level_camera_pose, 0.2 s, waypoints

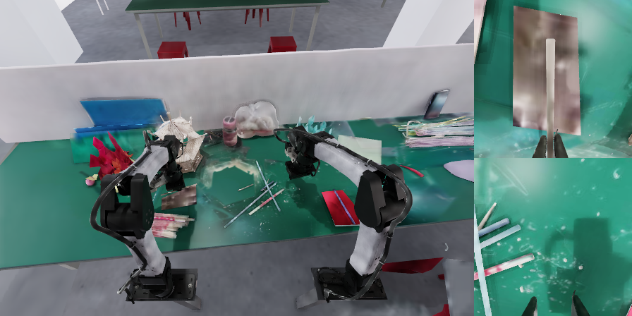R 228 732 494, -5 99 15, 96 1 28, 24. L -244 751 451, 0 100 2, -32 -1 95, 4. Camera 825, -1 78 63, 100 1 0
R557683373495599515596501528024 L439688363500600502468499595004

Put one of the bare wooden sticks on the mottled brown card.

R547686377494598516597502526025 L437694361498600498468501595000
